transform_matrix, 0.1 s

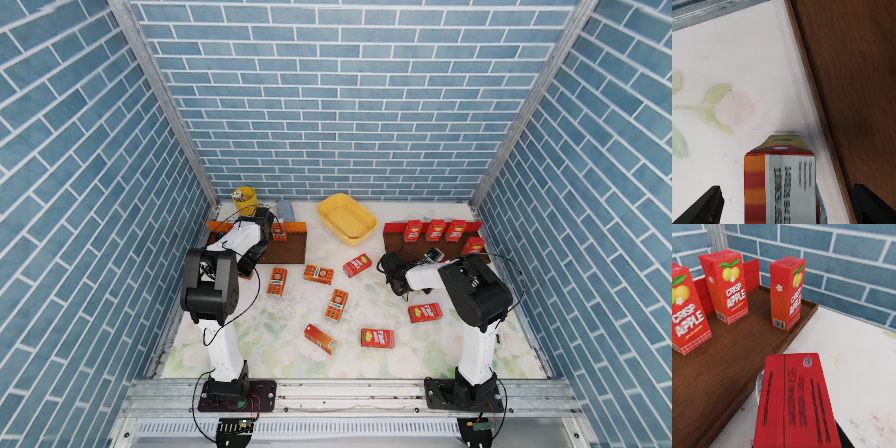R 365 -303 69, 48 -83 -28, -85 -52 10, 28. L 382 357 80, 9 48 -87, 96 -26 -4, 83. Camera -116 51 890, 64 -1 -77, 0 -100 1
right matrix: 0.229 -0.845 0.483 0.365 -0.190 -0.525 -0.830 -0.303 0.955 0.098 -0.280 0.069; gripper: 0.028
left matrix: 0.248 0.964 0.094 0.382 0.836 -0.262 0.482 0.357 0.489 -0.041 -0.871 0.080; gripper: 0.083

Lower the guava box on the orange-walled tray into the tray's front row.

right matrix: 0.131 -0.866 0.482 0.365 -0.162 -0.498 -0.852 -0.309 0.978 0.034 -0.206 0.071; gripper: 0.023
left matrix: 0.248 0.964 0.096 0.382 0.836 -0.263 0.482 0.357 0.490 -0.039 -0.871 0.080; gripper: 0.084
